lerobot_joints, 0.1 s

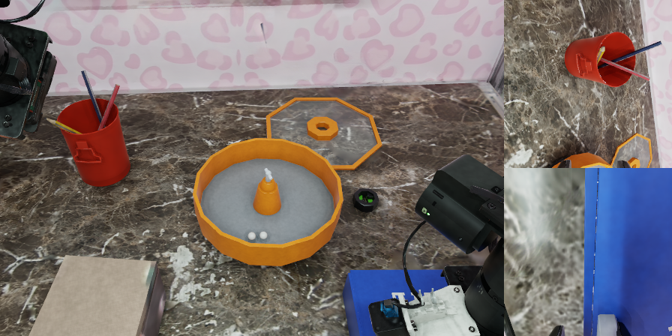R joints 31 65 40 -65 0 -56, 134 -225 68, 1 0 -100, 100 -4 1, 31. L joints -20 80 84 -60 -18 -93, 342 233 265, 62 10 -78, 78 -24 58, 27. Camera -56 19 543, 71 -4 -70, -6 -100 0
{"right_j1.pos": 31.5, "right_j2.pos": 64.7, "right_j3.pos": 40.2, "right_j4.pos": -65.4, "right_j5.pos": 0.4, "right_j6.pos": -56.3, "right_grip.pos": 32, "left_j1.pos": -20.3, "left_j2.pos": 79.8, "left_j3.pos": 84.2, "left_j4.pos": -59.6, "left_j5.pos": -17.7, "left_j6.pos": -92.7, "left_grip.pos": 28}

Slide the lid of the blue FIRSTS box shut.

{"right_j1.pos": 31.6, "right_j2.pos": 63.8, "right_j3.pos": 40.2, "right_j4.pos": -66.7, "right_j5.pos": 0.4, "right_j6.pos": -55.9, "right_grip.pos": 33, "left_j1.pos": -20.3, "left_j2.pos": 79.8, "left_j3.pos": 84.2, "left_j4.pos": -59.6, "left_j5.pos": -17.7, "left_j6.pos": -92.7, "left_grip.pos": 29}
